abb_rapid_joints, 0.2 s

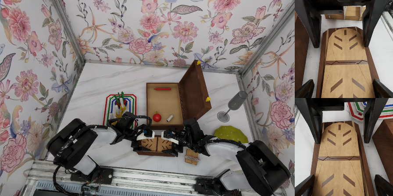R joints 35 84 25 10 -39 -37, 184 -42 44, 4 79 -61, 100 -5 1, 90. L joints -34 90 25 14 46 43, 184 40 42, -3 -84 -54, -100 5 -2, 89. Camera -101 41 899, 54 4 -84, 9 -100 2
T_ROB_R: MoveAbsJ [35.5,84.4,24.8,9.6,-38.5,-37.2], vmax, fine, tool0;
T_ROB_R: g_MoveTo 89.7;
T_ROB_L: MoveAbsJ [-33.6,90.2,25.1,14.0,46.4,42.7], vmax, fine, tool0;
T_ROB_L: g_MoveTo 88.5;

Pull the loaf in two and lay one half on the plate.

T_ROB_R: MoveAbsJ [36.2,85.9,23.0,12.1,-38.3,-37.0], vmax, fine, tool0;
T_ROB_R: g_MoveTo 84.4;
T_ROB_L: MoveAbsJ [-34.2,91.3,23.8,15.4,45.4,41.8], vmax, fine, tool0;
T_ROB_L: g_MoveTo 83.7;
